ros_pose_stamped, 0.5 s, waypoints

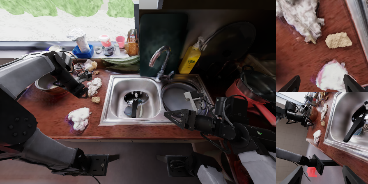R 183 -131 399, 39 85 -35, 24 -46 -85, 70. L 338 340 310, 5 3 -100, -49 -87 -5, 75. Camera 55 -3 760, 55 1 -83, 1 -100 0
right_pose: {position: {x: 0.1827, y: -0.1306, z: 0.3991}, orientation: {x: -0.822, y: 0.004, z: -0.235, w: 0.519}}
right_gripper: {position: 0.0695}
left_pose: {position: {x: 0.3383, y: 0.3399, z: 0.3100}, orientation: {x: -0.967, y: 0.252, z: -0.018, w: 0.023}}
left_gripper: {position: 0.0746}

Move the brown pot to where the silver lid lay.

right_pose: {position: {x: 0.1827, y: -0.1306, z: 0.3989}, orientation: {x: -0.822, y: 0.004, z: -0.235, w: 0.519}}
right_gripper: {position: 0.0703}
left_pose: {position: {x: 0.3538, y: 0.4861, z: 0.3946}, orientation: {x: -0.881, y: 0.444, z: -0.074, w: 0.143}}
left_gripper: {position: 0.0749}
